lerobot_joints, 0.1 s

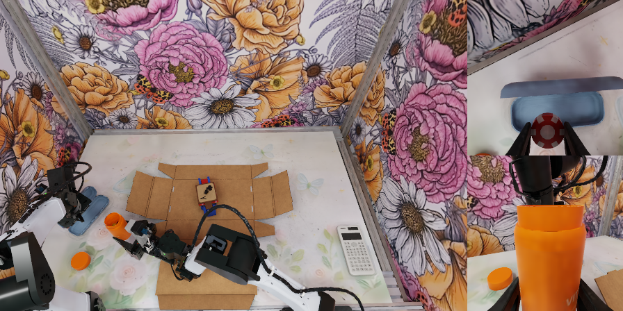R joints 67 145 76 77 0 0, 238 270 105, 38 91 15, 92 -38 1, 53. L joints 18 86 52 -30 -15 -41, 314 452 89, 33 39 -86, 86 -49 11, 32. Camera -119 -69 897, 63 -1 -77, -2 -100 0
{"right_j1.pos": 67.4, "right_j2.pos": 144.7, "right_j3.pos": 76.5, "right_j4.pos": 76.8, "right_j5.pos": 0.0, "right_j6.pos": -0.4, "right_grip.pos": 58, "left_j1.pos": 17.7, "left_j2.pos": 86.0, "left_j3.pos": 52.1, "left_j4.pos": -29.7, "left_j5.pos": -15.4, "left_j6.pos": -40.7, "left_grip.pos": 35}

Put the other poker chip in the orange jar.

{"right_j1.pos": 67.4, "right_j2.pos": 144.7, "right_j3.pos": 76.5, "right_j4.pos": 76.8, "right_j5.pos": 0.0, "right_j6.pos": -0.4, "right_grip.pos": 13, "left_j1.pos": 16.6, "left_j2.pos": 79.5, "left_j3.pos": 58.8, "left_j4.pos": -45.0, "left_j5.pos": -11.9, "left_j6.pos": -32.0, "left_grip.pos": 30}
